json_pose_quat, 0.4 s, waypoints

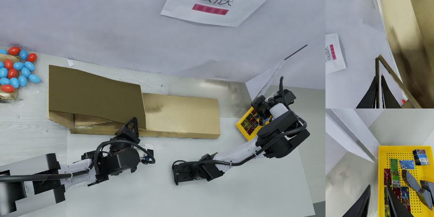R 273 -692 66, 32 -46 -83, -82 -58 0, 32. L 190 -25 149, 83 -51 -23, -10 28 -96, 8. Camera -2 204 917, 27 -39 -88, -12 -92 38
{"right": {"position": [0.273, -0.692, 0.066], "rotation": [0.134, 0.849, -0.440, 0.259], "gripper": 0.032}, "left": {"position": [0.190, -0.025, 0.149], "rotation": [0.351, -0.319, 0.718, -0.510], "gripper": 0.008}}

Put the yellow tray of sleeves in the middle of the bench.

{"right": {"position": [0.271, -0.687, 0.026], "rotation": [0.129, 0.852, -0.440, 0.253], "gripper": 0.031}, "left": {"position": [0.191, -0.025, 0.163], "rotation": [0.349, -0.318, 0.719, -0.509], "gripper": 0.000}}
